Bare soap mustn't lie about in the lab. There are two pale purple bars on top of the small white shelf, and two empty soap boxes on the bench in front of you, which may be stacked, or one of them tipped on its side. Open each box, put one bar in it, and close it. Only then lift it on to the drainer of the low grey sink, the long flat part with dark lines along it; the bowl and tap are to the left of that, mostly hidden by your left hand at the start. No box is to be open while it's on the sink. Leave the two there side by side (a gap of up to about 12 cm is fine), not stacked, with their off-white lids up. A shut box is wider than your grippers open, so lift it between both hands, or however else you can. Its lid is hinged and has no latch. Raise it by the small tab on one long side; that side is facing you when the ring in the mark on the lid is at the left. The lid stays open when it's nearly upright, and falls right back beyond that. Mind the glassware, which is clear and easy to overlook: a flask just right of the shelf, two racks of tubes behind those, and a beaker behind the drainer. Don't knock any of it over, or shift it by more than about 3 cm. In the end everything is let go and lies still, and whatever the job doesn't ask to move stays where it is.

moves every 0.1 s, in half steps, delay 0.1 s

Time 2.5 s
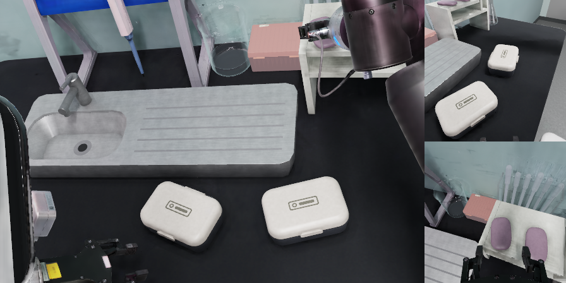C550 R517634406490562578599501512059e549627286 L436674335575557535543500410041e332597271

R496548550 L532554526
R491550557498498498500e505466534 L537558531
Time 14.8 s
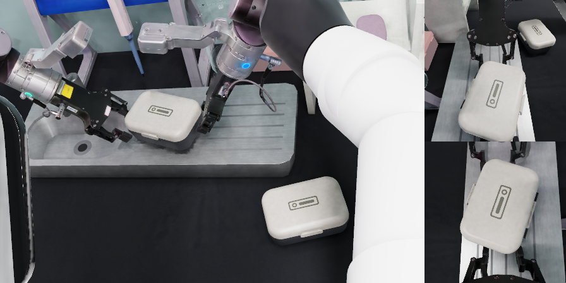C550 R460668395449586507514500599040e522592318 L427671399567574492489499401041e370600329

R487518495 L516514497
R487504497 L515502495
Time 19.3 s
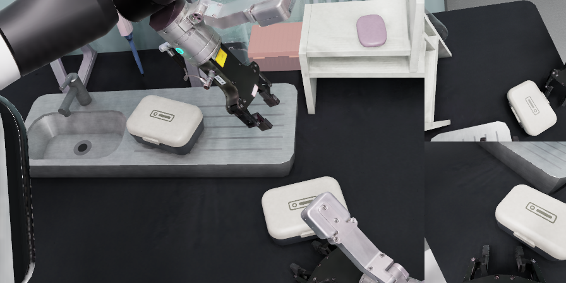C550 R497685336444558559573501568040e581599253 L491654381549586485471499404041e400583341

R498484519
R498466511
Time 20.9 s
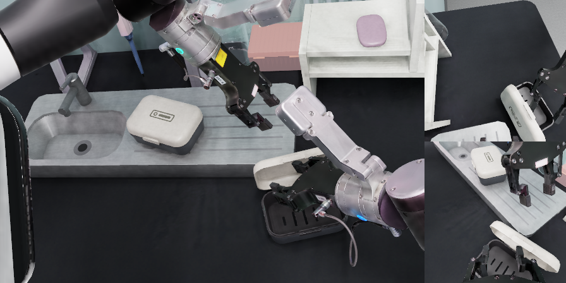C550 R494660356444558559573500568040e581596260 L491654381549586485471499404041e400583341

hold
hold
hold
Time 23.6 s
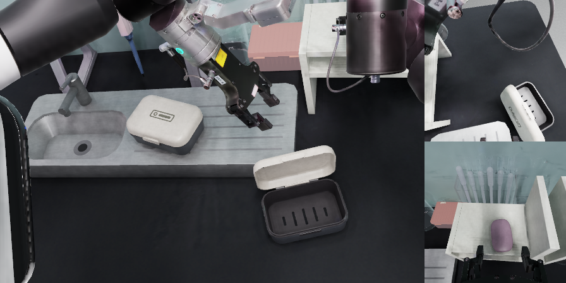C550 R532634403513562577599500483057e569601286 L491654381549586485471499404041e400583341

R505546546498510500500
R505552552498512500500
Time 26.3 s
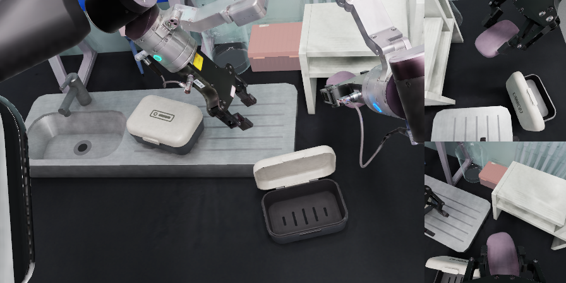C550 R519639376477568570594498533045e581593265 L483655384550586492485499401041e390584340

R482538432493444495490
R483550436493444495490
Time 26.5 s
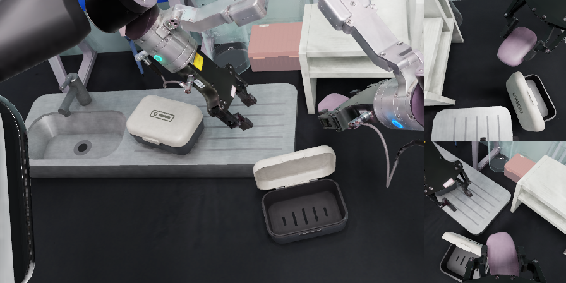C550 R515642368463570561584498554045e582591260 L483655384550586492485499401041e390584340

R480560435493444495490
R479564437493444495490
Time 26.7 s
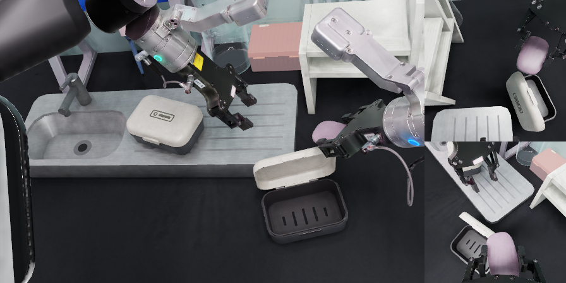C550 R512648361452572550571498571045e583589258 L483655384550586492485499401041e390584340

R484552450493454495490
R484538464495466497490
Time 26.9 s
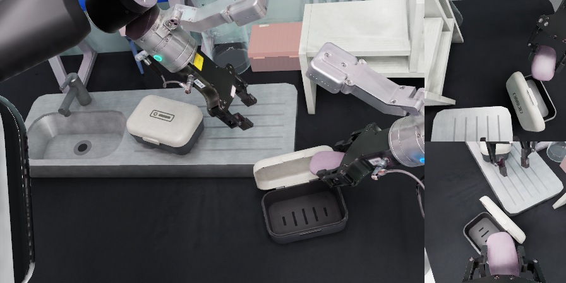C550 R510654354445574538555499583045e583590259 L483655384550586492485499401041e390584340

R491516486498482500490
R498504498
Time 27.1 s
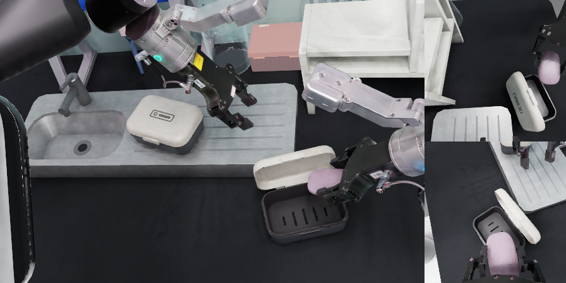C550 R509658350441575530547500589045e582590260 L483655384550586492485499401041e390584340

R501498506
R499498504
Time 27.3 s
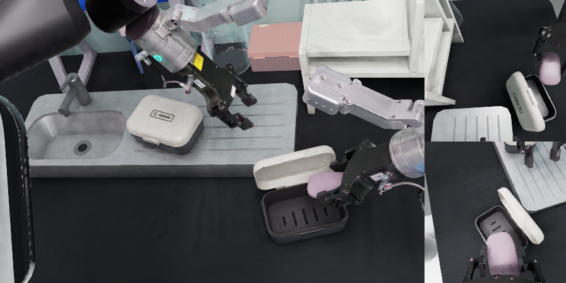C550 R509658350441575529545501589045e582590260 L483655384550586492485499401041e390584340

R499498504
R499498504
hold
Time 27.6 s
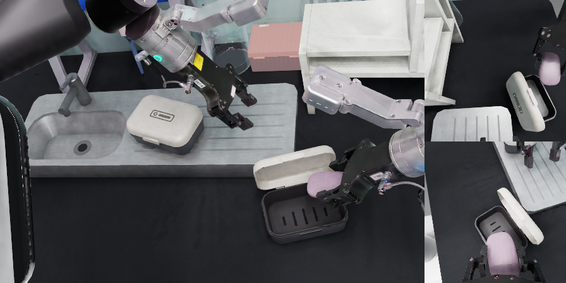C550 R509658350441575529545501589045e582590261 L483655384550586492485499401041e390584340

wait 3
R491518504 L518500496
R481538508 L535500493
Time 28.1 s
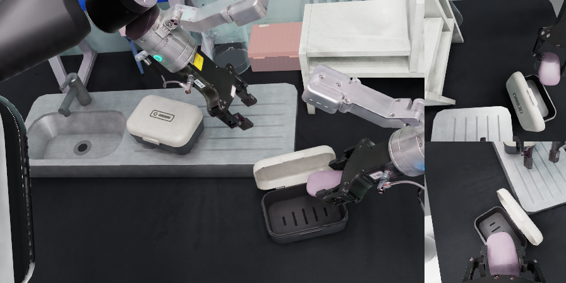C550 R509658351441575530545500589045e582591261 L483655384550586492485500401041e391584340

R469566510 L539522490
R462580514 L529546492
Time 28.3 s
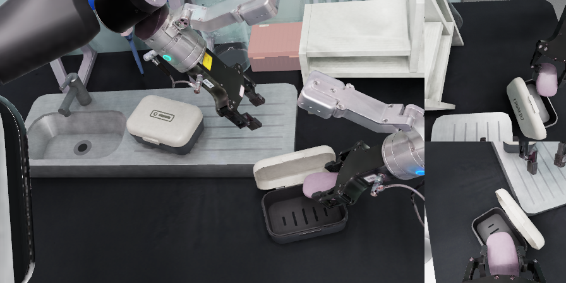C550 R507663352441575530546500589045e581593264 L487656383550586492485500401041e393585340

R461576510 L513556495
R465566507 L503552495
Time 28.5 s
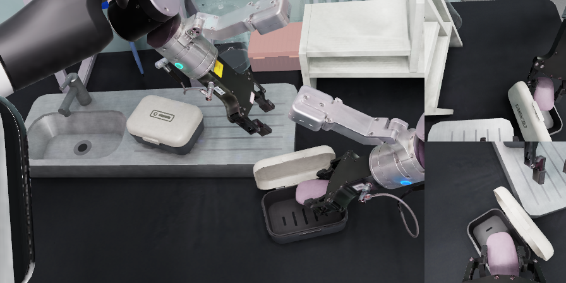C550 R503670354441575530546500589045e579597267 L490660383551586492485500401041e396587340

R475548507 L498530500
R482536504 L498512498
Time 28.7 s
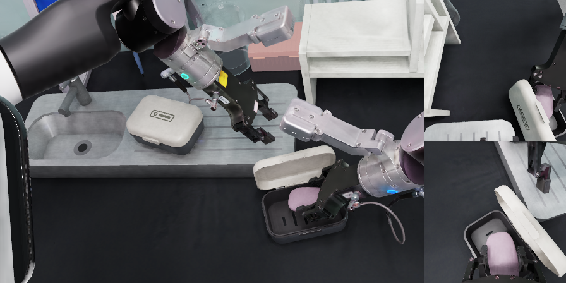C550 R500676355441575530545500589045e577600270 L490665383550586492485499401041e397589340

R487528505
R488528502
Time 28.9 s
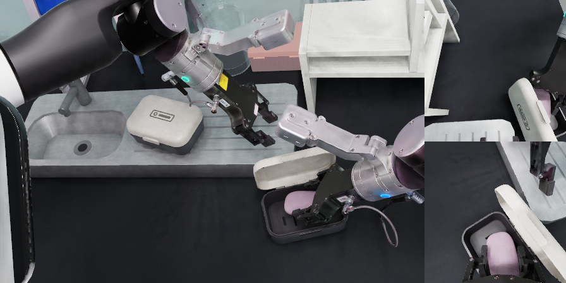C550 R499679356441575530545500589045e576601272 L490666382550586492485499401041e397590340

R492518500500500500514
R498510498500500500510
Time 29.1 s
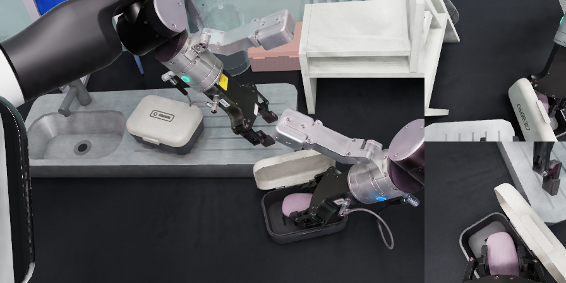C550 R498681356441575530545500589045e575602273 L490666382550586492485499401041e397590340

R500504498500500500508
R500504498
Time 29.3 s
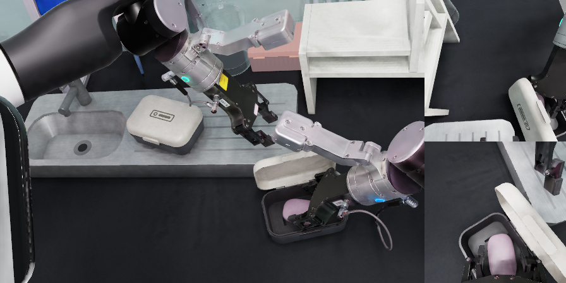C550 R497682356441575530545500589053e575603273 L490666382550586492485499401041e397590340

hold
hold
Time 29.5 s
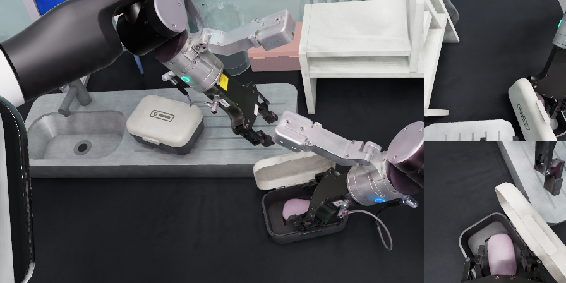C550 R497682356441575530545500589054e575603273 L490666382550586492485499401041e397590340

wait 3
R509480494
R518458490
R541424483
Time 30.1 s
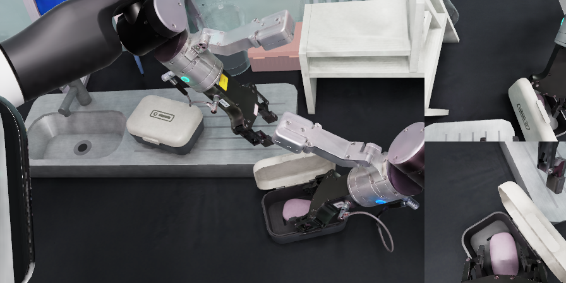C550 R498680355441575529545501589054e576601272 L490666382550586492485499401041e397590340

R559400478
R573402477502498500486 L503500475
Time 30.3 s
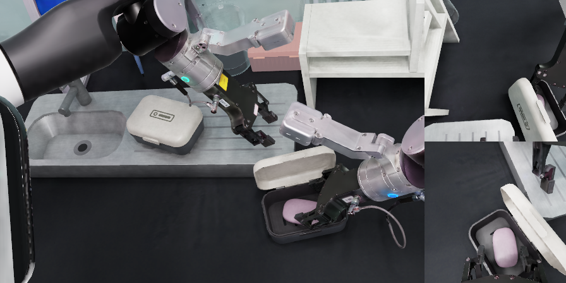C550 R502673352440575529545501590054e579597268 L490666382550586492485499401041e397590340

R575412478502494500486 L508500449
R580488494505476503490 L513502426
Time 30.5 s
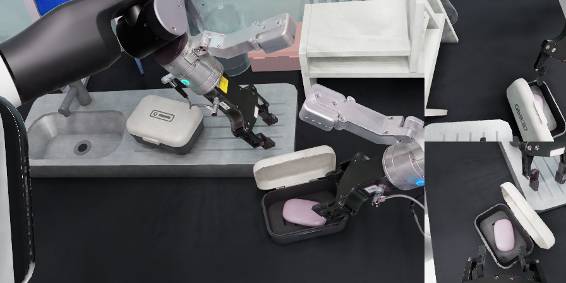C550 R509663349440575527543502590046e581592263 L490665380550586492485500401041e395590340

R583558507505458505500 L514506418
R571586508499464504500 L477506429
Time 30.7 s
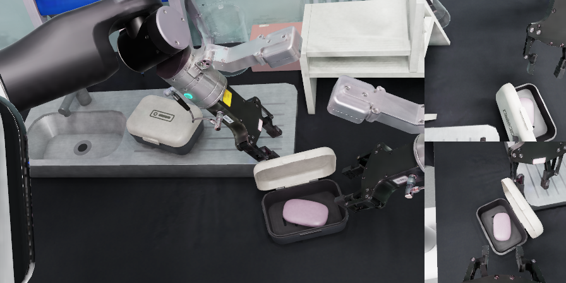C550 R517663349435573521531500595040e582591262 L491666373550586493485500401041e392591339

R546568507499474504500 L442504445
R522534506500488502500 L404516471
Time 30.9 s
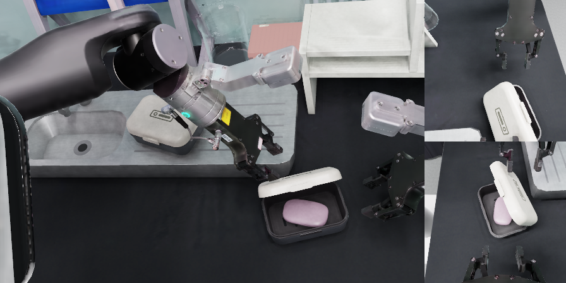C550 R523671349432572513519500598040e580595267 L488666366550586492484500401041e386592338

R507512503 L393526477
L426550489
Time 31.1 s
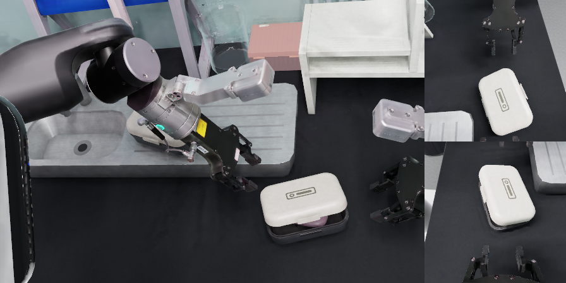C550 R525674349431572511516500599040e578596270 L479667363551586492484500401041e378592335

L472566494e487534484
L498546492e503530493
